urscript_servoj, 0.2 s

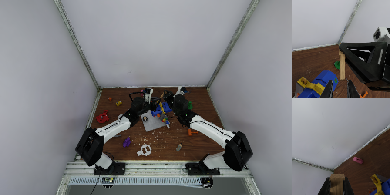R joints 36 83 60 14 21 61, 413 -77 311, 96 25 -15, 1 -54 -84, 19. L joints -37 88 58 23 13 -23, 368 -21 292, 63 -77 -11, -68 -62 40, 23. Camera -130 49 910, 64 2 -77, 0 -100 -2
servoj([0.6216, 1.4449, 1.0526, 0.2456, 0.3706, 1.0687]) # right
rq_move(203) # right
servoj([-0.6453, 1.5296, 1.0167, 0.4015, 0.2231, -0.3959]) # left
rq_move(192) # left

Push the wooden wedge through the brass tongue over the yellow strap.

rq_move(238) # right
servoj([-0.6490, 1.5655, 1.0612, 0.4162, 0.2242, -0.3990]) # left
rq_move(191) # left
